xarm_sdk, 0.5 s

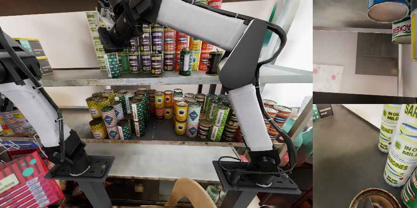R 223 220 401, 56 74 -37, 80 -60 0, 0. L 110 578 219, 83 -4 -55, 2 100 -4, 92. Camera -245 -5 407, 89 8 -46, 7 -100 -3
right.set_servo_cartesian([223.0, 220.5, 401.0, 179.6, -68.1, 53.5])
right.set_gripper_position(0)
left.set_servo_cartesian([110.2, 577.6, 218.8, -175.6, 56.3, -177.3])
left.set_gripper_position(850)

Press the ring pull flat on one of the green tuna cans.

right.set_servo_cartesian([216.7, 201.7, 422.9, 180.8, -73.7, 50.8])
left.set_servo_cartesian([110.2, 577.5, 218.9, -175.5, 56.3, -177.2])
